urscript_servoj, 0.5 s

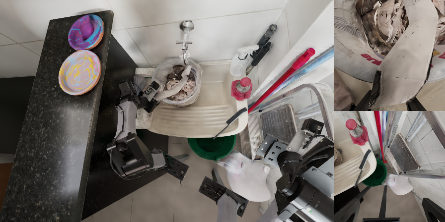R joints -13 76 99 -85 -4 -12, 269 -192 511, 47 -1 -88, 1 -100 1, 92. L joints 48 93 61 -45 25 59, 263 347 280, 44 -12 -89, -24 -97 1, 45. Camera 156 3 1080, 10 31 -95, 46 -86 -23
servoj([-0.2216, 1.3203, 1.7302, -1.4898, -0.0781, -0.2060]) # right
rq_move(0) # right
servoj([0.8440, 1.6154, 1.0605, -0.7798, 0.4384, 1.0351]) # left
rq_move(130) # left

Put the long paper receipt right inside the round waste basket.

servoj([0.8174, 1.5863, 1.0884, -0.8158, 0.3923, 0.9375]) # left
rq_move(143) # left
